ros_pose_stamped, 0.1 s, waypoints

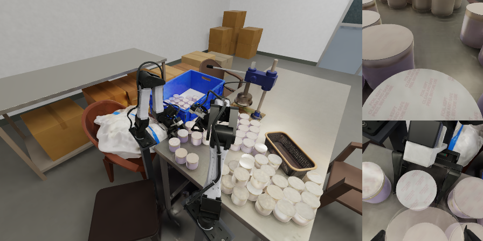R 249 77 131, -36 64 -68, 87 50 1, 66. L 203 131 22, 17 -94 -31, -98 -18 1, 77. Camera -232 -451 732, 46 63 -62, 81 -59 0
right_pose: {position: {x: 0.2489, y: 0.0773, z: 0.1310}, orientation: {x: -0.457, y: -0.795, z: -0.205, w: 0.341}}
right_gripper: {position: 0.0659}
left_pose: {position: {x: 0.2029, y: 0.1309, z: 0.0219}, orientation: {x: 0.623, y: -0.515, z: 0.449, w: 0.381}}
left_gripper: {position: 0.0771}

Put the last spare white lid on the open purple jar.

right_pose: {position: {x: 0.2390, y: 0.0755, z: 0.1220}, orientation: {x: -0.464, y: -0.797, z: -0.185, w: 0.340}}
right_gripper: {position: 0.0603}
left_pose: {position: {x: 0.2029, y: 0.1325, z: 0.0191}, orientation: {x: 0.626, y: -0.512, z: 0.448, w: 0.381}}
left_gripper: {position: 0.0776}
